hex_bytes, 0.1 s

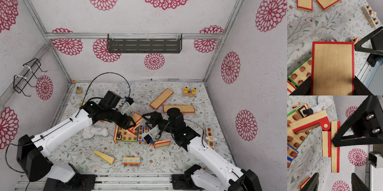R 2 669 380, -81 37 46, -29 -93 23, 55. L -80 686 380, 60 78 15, 64 -37 -67, 63. Camera 890, -1 77 63, 100 1 0

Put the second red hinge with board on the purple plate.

8057F38337FC7FE80B630800800800800800800C33
